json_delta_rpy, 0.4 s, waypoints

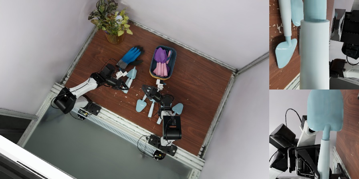R 276 -12 173, 16 99 -1, -1 -1 -100, 53. L 218 91 152, 8 -91 -41, 7 -40 91, 24. Camera -36 -100 1482, 20 10 -97, 46 -89 0

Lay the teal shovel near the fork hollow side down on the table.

{"right": {"grip": 0.58}, "left": {"position": {"x": 14.4, "y": -23.8, "z": 16.8}, "rotation": {"roll": -6.0, "pitch": -1.7, "yaw": 0.9}, "grip": 0.18}}
